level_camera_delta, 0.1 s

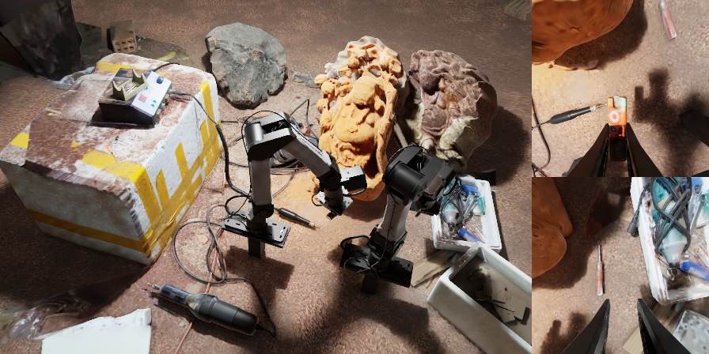R 516 1170 916, 17 90 40, 93 -1 -37, 36. L 231 1163 900, 20 96 21, 69 1 -73, 22. Camera 1309, 0 74 67, 100 0 0

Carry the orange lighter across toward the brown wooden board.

R500500500500500500501 L532520503506501492495
